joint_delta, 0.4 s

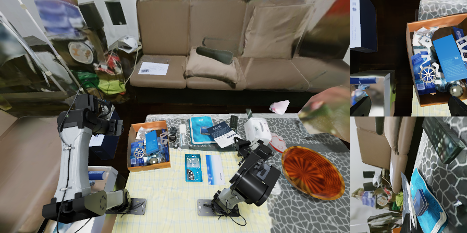R joints -45 91 26 39 -53 61, 336 -376 119, 95 18 -27, -24 -18 -96, 3. L joints 13 76 96 -83 5 12, 274 274 308, 46 1 -89, -1 -100 -1, 92. Camera -89 -45 838, 64 4 -77, 2 -100 -3

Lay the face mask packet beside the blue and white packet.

R347417466326448411497
